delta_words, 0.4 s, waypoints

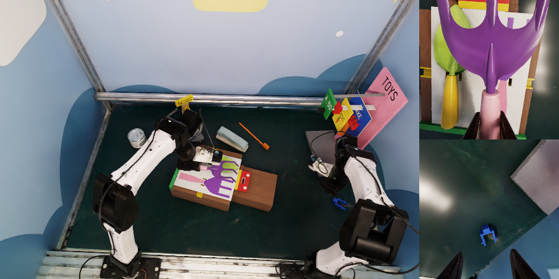R 444 864 372, 19 98 5, 74 -18 65, 51. L -53 795 422, 30 95 0, -19 6 -98, 22. Camera 963, -1 83 56, 100 1 0

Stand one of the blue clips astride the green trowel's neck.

R right 33 down 52 near 14 tipnear 19 ccw 10 tipright 5 open 1 L left 13 down 43 near 14 tipnear 2 cw 4 tipleft 7 close 12
